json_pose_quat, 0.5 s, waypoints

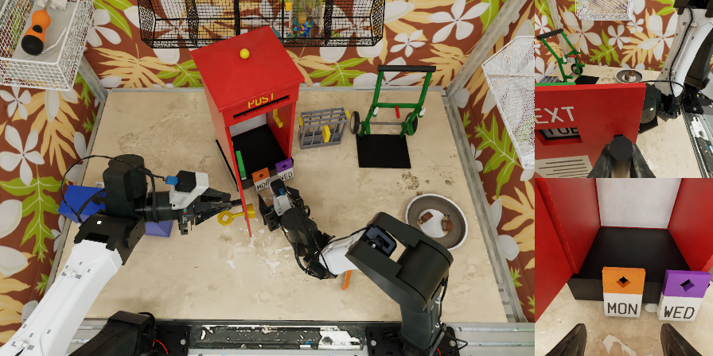R 353 15 59, 85 43 -30, 46 -89 3, 62. L 246 104 256, 17 -96 -20, -99 -17 0, 16. Camera -5 10 855, 45 2 -89, 1 -100 -2
{"right": {"position": [0.353, 0.015, 0.059], "rotation": [0.129, -0.780, -0.198, -0.579], "gripper": 0.062}, "left": {"position": [0.246, 0.104, 0.256], "rotation": [0.407, 0.593, -0.500, 0.482], "gripper": 0.016}}

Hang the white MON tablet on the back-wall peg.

{"right": {"position": [0.358, 0.016, 0.072], "rotation": [0.138, -0.772, -0.177, -0.595]}, "left": {"rotation": [0.406, 0.594, -0.500, 0.482], "gripper": 0.001}}
